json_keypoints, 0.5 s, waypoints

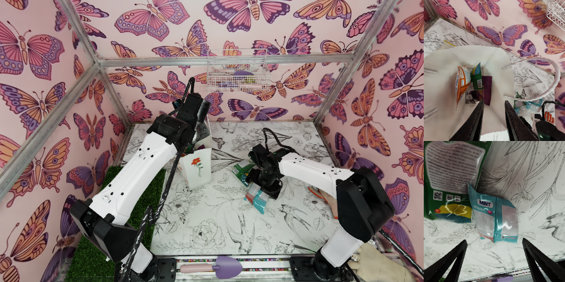R 278 -134 59, 2 4 -100, -58 -82 -5, 92. L 391 131 311, 68 -3 -73, 29 -90 31, 34. Camera -52 69 798, 64 0 -77, -1 -100 -1
{"right": {"points": [275.9, -139.5, 178.6, 310.4, -88.4, 61.4, 245.9, -179.9, 56.1]}, "left": {"points": [308.9, 134.8, 399.2, 398.6, 106.6, 319.9, 382.7, 155.5, 303.0]}}

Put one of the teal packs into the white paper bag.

{"right": {"points": [271.5, -140.3, 166.4, 303.9, -92.1, 47.4, 239.2, -183.7, 45.5]}, "left": {"points": [308.9, 134.8, 399.1, 398.5, 106.5, 319.7, 382.6, 155.5, 302.9]}}
